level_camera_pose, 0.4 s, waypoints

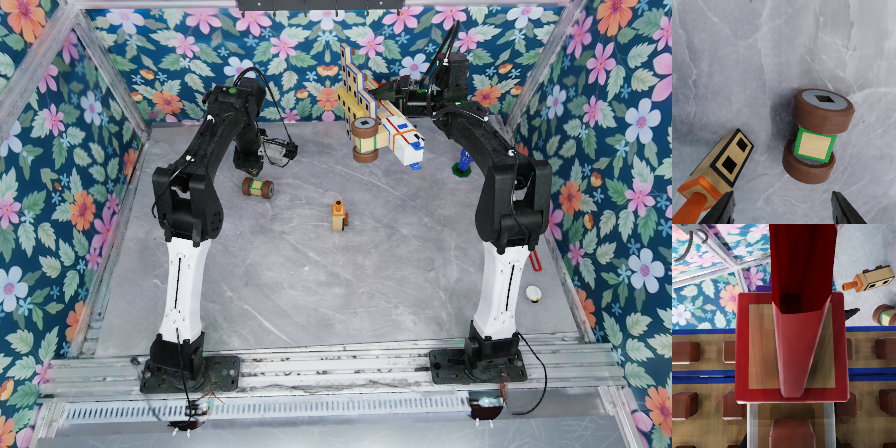R 78 584 670, -98 14 17, 9 96 -26, 32. L -202 763 639, -1 99 16, -7 16 -99, 53. Camera 877, 1 86 51, 100 -1 0
R520646418402514517509596474032 L449691410499599516493516401053

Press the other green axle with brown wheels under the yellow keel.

R520647418403514517509596473000 L448697406498600502481501402053
